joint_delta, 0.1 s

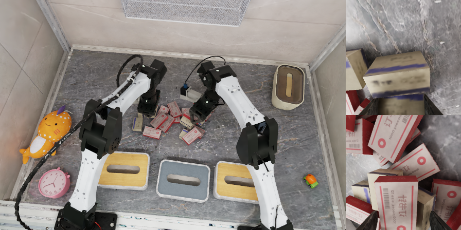R joints 26 148 139 -84 -18 -32, 414 -50 50, -19 27 -95, 80 -52 -31, 66. L joints -20 137 117 -70 0 -103, 436 144 33, -1 0 -100, 99 -11 -1, 51. Camera -25 29 917, 45 2 -89, 9 -100 2

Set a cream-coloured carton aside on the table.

R501491497501499499499 L500500500501500500484
